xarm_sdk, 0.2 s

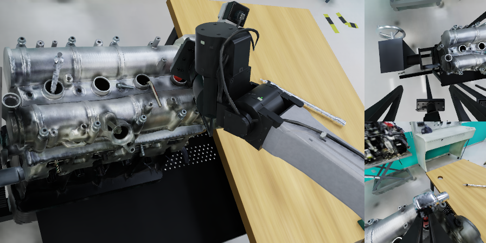R 421 -126 268, 87 -29 -41, -35 -93 -8, 10. L 270 274 308, 44 -2 -90, 0 -100 2, 92. Camera 1 214 740, 44 -44 -78, -22 -90 38
right.set_servo_cartesian([420.9, -125.7, 267.8, -169.4, -65.6, -30.3])
right.set_gripper_position(96)
left.set_servo_cartesian([270.2, 274.3, 307.6, 178.8, -26.0, 0.4])
left.set_gripper_position(850)

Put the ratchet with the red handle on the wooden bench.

right.set_servo_cartesian([411.6, -127.0, 320.0, -171.9, -63.4, -28.0])
right.set_gripper_position(0)
